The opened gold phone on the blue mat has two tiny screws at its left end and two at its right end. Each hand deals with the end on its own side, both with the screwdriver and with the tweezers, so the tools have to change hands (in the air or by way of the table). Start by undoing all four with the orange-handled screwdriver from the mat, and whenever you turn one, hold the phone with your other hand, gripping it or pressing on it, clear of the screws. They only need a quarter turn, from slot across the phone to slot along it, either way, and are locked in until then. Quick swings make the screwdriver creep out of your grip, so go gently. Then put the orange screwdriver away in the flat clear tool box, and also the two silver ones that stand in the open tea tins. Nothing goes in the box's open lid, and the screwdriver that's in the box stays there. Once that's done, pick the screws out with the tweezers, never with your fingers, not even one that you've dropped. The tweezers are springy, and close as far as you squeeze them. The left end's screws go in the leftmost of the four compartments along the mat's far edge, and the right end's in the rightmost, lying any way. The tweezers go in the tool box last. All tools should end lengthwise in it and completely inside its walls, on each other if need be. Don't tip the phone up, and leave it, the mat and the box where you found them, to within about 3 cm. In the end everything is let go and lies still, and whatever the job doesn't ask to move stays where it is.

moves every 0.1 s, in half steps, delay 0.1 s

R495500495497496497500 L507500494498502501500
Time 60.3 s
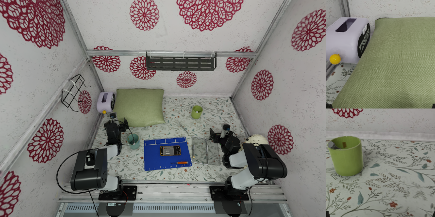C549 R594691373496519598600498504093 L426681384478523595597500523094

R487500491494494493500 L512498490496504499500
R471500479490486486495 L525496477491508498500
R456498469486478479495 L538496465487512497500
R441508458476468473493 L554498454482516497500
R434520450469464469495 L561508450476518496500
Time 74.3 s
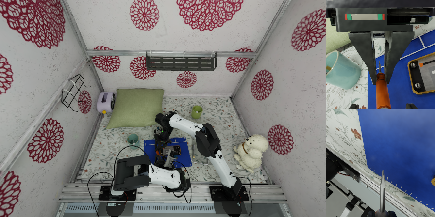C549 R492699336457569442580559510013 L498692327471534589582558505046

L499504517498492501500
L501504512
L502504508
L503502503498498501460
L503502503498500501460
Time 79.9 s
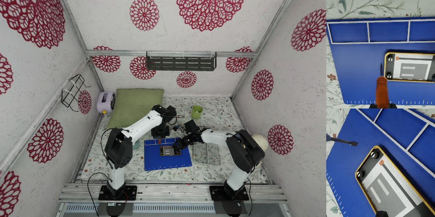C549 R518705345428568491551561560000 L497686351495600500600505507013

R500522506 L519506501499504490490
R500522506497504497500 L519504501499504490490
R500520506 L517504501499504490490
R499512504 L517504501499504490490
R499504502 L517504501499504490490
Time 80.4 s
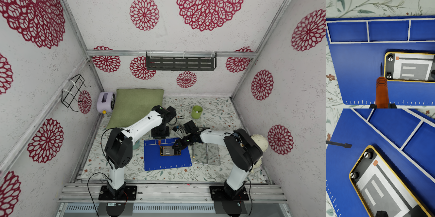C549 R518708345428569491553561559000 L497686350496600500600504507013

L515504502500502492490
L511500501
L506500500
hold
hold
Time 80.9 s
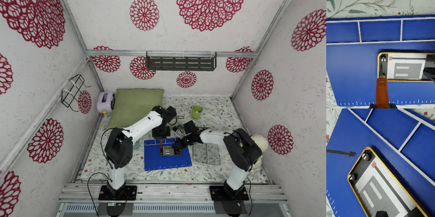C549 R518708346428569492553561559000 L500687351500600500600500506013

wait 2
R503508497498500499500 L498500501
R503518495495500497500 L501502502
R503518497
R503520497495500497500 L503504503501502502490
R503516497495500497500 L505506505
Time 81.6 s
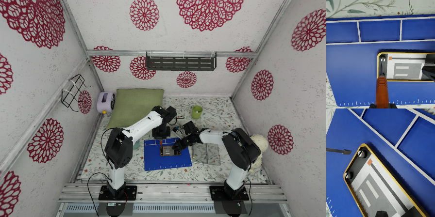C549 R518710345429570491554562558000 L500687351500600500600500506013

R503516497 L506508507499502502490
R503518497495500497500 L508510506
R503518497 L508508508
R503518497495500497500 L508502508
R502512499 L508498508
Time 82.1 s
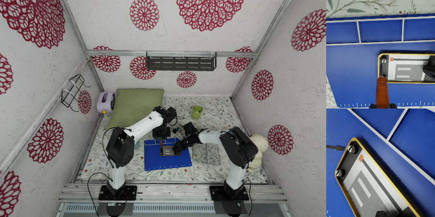C549 R519713344431571489555562556000 L500689351498600498600502506013

R502510499 L508496508
R504510499 L508496508
R504510499 L508496508
R503510497 L508496506
R504510499 L505496503
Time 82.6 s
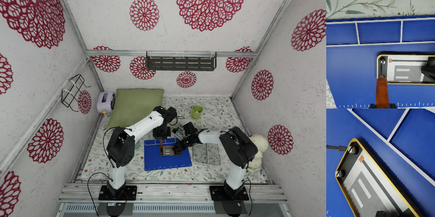C549 R518713344430571489554563556000 L500689351499600498600501505013

R504510499
R504510499
R506510498
R506510498
R506510498 L498504501499500502490
R506510498 L498510501
R506510498 L498514501497500505490
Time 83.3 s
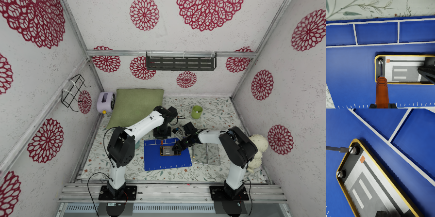C549 R518713344430570488554563556000 L501689352499600499600501505013

R506510498 L498516499495500505490
R506510498 L498512499
R506510498 L498506499
R506510498 L496506499
R506510498 L495506497
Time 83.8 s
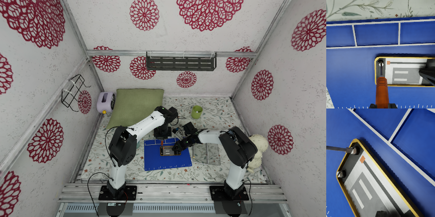C549 R518713344430570488554563556000 L501690352498600497600502505013

R506510498 L495506497
R506510498 L495506497
R506510498 L495506497
R506510498 L495506497
R506510498 L495506497
R506510498 L495506497
R506510498 L495506497
R506510498 L498506499
R506510498 L497504497
R506510498 L496504501
R506510498 L493504504499498502490
R506510498 L495504504498524501490
R506510498 L497504503498552501490
R506510498 L498504501498574499490
R506510498 L499504502498586499490
R506510498 L501504502498592499490
R506510498 L500504500498594499490
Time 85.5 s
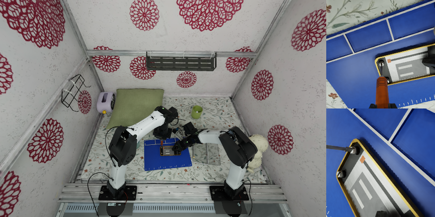C549 R518713344430570488554563556000 L502690352498600497596501472013

R506510498 L500504500498596499490
R506510498 L499504502498596499490
R506510498 L499504502498598499490
R506510498 L499504502498598501490
R506510498 L498504501498598501490
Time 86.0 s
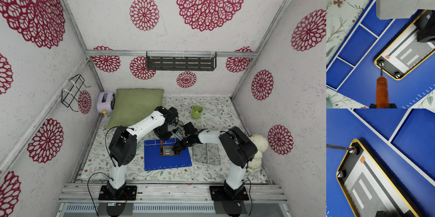C549 R518713344430570488554563556000 L503690350499600497565498424013

R506510498 L496504501500598500490
R506510498 L494504502500598500490
R506510498 L495504504500598500490
R506510498 L495504504500572500490
R506510498 L495504504501544502490
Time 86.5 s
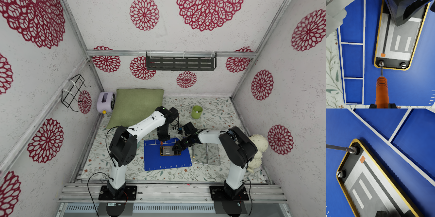C549 R518713344430570488554563556000 L503690349499600496514496401013

R506510498 L495494504504522499490
R506510498 L495484505508512498490
R506510498 L495472505509506495490
R506510498 L495464504513504494490
R506510498 L495464504513502494490
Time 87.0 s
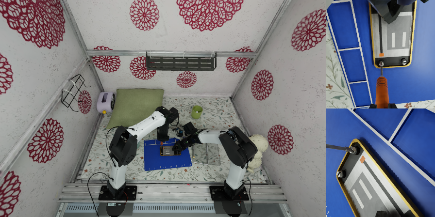C549 R518713344430570488554563556000 L503690348499600496499496400013

R506510498 L495464505513500494490
R506510498 L499464504510500491490
R506510498 L504466505509500489490
R506510498 L507464502509500487490
R506510498 L508464500509500487490
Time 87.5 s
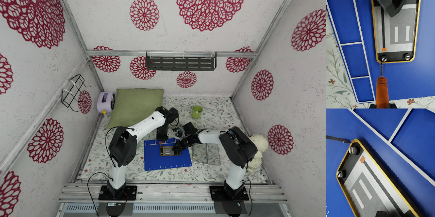C549 R518713344430570488554563556000 L501690349496600498499498400013

R506510498 L508468500507500488490
R506510498 L508480500504500491490
R506510498 L506496500
R506510498 L506504500
R506510498 L504504501
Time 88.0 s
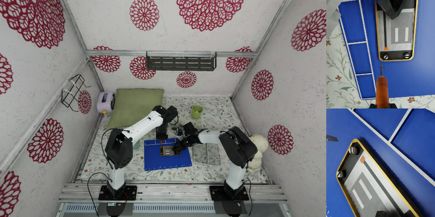C549 R518713344430570488554563556000 L502685349501600502498502400013

R506510498 L502504501
R506510498 L500504500
R506510498 L500504500
R506510498 L498504501
R506510498 L499504502
R506510498 L498504501
R506510498 L499504502
R506510498
R506510498
R506510498
R506510498
R506510498
R506510498
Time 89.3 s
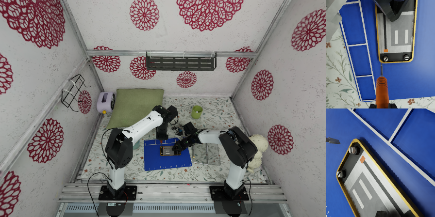C549 R518713344430570488554563556000 L502686349502600502498502400013

R506510498
R506510498
R506510498
R506510498 L503500497
R506510498 L506500492
R506510498 L509502489
R506510498 L513504486
R506510498 L509504489501534502490
R506510498 L507502490502568501490
R506510498 L506502492502598501490
R506510498 L506502492503614503490
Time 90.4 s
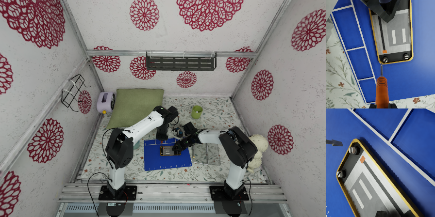C549 R518713344430570488554563556000 L503686348502600502482502402013

R506510498 L504500493502588501490
R506510498 L504500493501558502490
R506510498 L504502493501532502490
R506510498 L504500491501516502490
R506510498 L504500491501510502490
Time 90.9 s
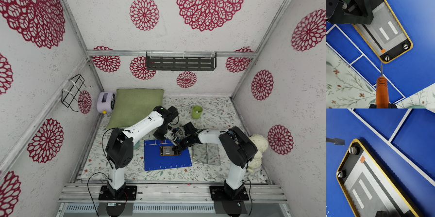C549 R518713344430570488554563556000 L502686348502600501445502417013

R506510498 L504502493501506502490
R506510498 L502500493
R506510498 L501500496
R506510498
R506510498
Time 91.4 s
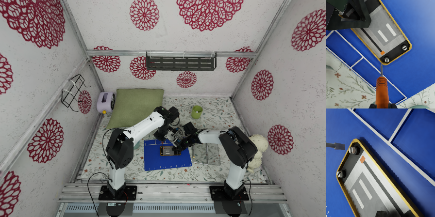C549 R518713344430570488554563556000 L503686347502600502442502419013

R506510498
R506510498
R506510498
R506510498
R506510498 L499502496
R506510498 L497504497
R506510498 L496510495497500503490
R506510498 L497510497
R506510498 L499506498
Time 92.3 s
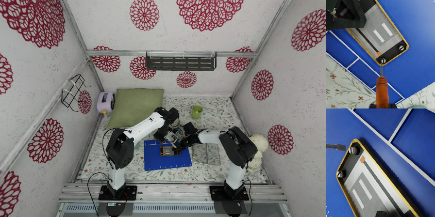C549 R518713344430570488554563556000 L502688346500600500441500419013

R506510498 L499508498496500501490
R506510498 L502506499
R506510498 L502504501
R506510498 L502504501
R506510498 L502504501
R506510498 L502504501
R506510498 L502504501
R506510498 L502504501
R506510498
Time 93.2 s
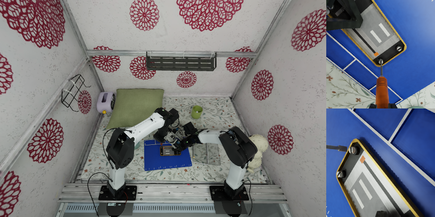C549 R518713344430570488554563556000 L502689346499600499441499419013

R506510498
R506510498
R506510498
R506510498 L502498501
R506510498 L502496501
R506510498 L502496501
